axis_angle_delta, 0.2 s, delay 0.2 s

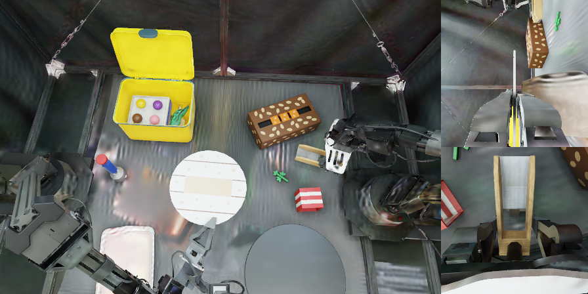R 119 -315 56, 0 -6 -100, 96 -28 2, 46. L -87 2 129, 88 -47 -2, -2 0 -100, 3. Camera -189 -24 871, 37 2 -93, 6 -100 0

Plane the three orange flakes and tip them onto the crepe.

right position: 2.1 3.2 5.3; rotation: 0.48 -0.37 0.79 13.8; gripper: 3.3
left position: 0.1 0.2 -1.3; rotation: 0.98 0.15 0.10 0.1; gripper: 0.0
